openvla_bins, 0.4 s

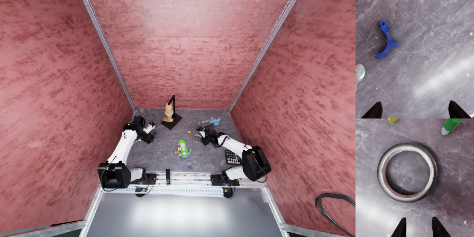R 232 192 892, -15 27 95, 86 -43 26, 29. L -230 155 789, 18 41 90, 85 39 -35, 74. Camera 873, 1 -64 -77

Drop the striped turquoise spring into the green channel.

160 119 152 146 134 158 80 128 128 128 128 128 128 203
